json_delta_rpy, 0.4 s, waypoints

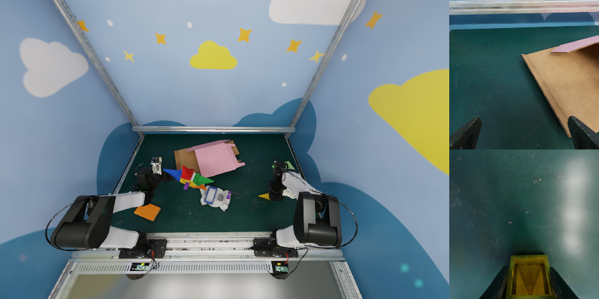R 238 -339 27, -1 -3 -100, -99 16 0, 38. L 388 289 79, 90 -5 -44, -5 -100 2, 92. Camera -52 -56 800, 63 -2 -78, -1 -100 2

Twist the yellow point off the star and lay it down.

{"right": {"position": {"x": -2.6, "y": -1.7, "z": 1.3}, "rotation": {"roll": -0.9, "pitch": 0.2, "yaw": -0.1}, "grip": 0.58}, "left": {"position": {"x": 0.0, "y": 0.0, "z": 0.1}}}
